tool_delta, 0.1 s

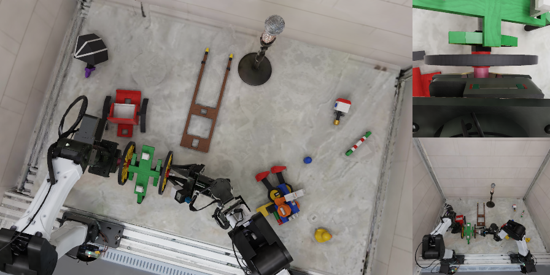R -105 1062 31, -92 16 37, -24 50 -83, 36. L -272 1050 66, 25 97 -5, -24 2 -97, 20. Camera 1139, 0 99 13, 100 0 0

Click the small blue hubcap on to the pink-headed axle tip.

R503501486499500501504 L500500500500500500487
